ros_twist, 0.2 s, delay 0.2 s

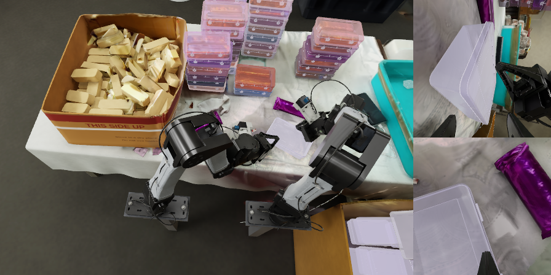R 311 -281 55, 43 38 -82, 66 -75 0, 0. L 242 -182 51, 52 -81 -28, 15 -23 96, 51. Camera -164 32 839, 46 2 -89, 7 -100 1

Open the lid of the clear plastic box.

right_twist: {linear: {x: -0.010, y: 0.006, z: 0.000}, angular: {x: 0.00, y: -0.03, z: 0.00}}
right_gripper: {position: 0.000}
left_twist: {linear: {x: 0.008, y: -0.006, z: 0.000}, angular: {x: 0.00, y: 0.00, z: 0.00}}
left_gripper: {position: 0.050}
